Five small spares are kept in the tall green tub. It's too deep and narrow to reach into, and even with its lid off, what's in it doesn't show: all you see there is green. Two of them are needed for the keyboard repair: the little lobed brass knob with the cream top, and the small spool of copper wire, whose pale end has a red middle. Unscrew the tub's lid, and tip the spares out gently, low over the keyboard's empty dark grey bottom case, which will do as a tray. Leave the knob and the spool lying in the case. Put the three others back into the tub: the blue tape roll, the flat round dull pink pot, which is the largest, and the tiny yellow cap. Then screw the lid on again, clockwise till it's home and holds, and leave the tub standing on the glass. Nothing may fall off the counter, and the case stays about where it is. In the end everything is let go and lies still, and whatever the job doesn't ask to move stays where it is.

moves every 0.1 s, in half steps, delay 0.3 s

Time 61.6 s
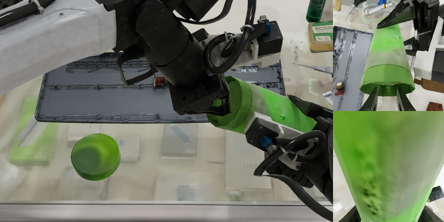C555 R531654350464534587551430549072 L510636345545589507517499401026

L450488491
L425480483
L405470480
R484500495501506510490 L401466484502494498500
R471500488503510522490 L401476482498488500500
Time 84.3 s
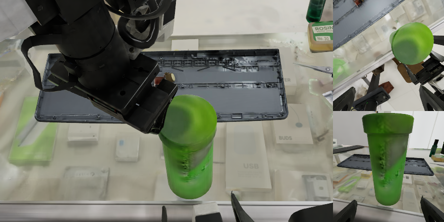C555 R500657318486506599599499514091 L480619332512599509582495443091

hold
hold
hold
hold
hold
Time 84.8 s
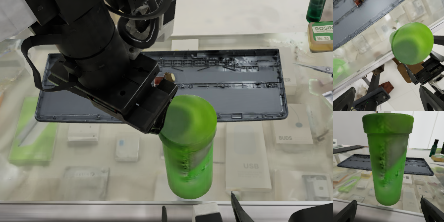C555 R500657318486506599599499514091 L480619332512599509582495443091

done
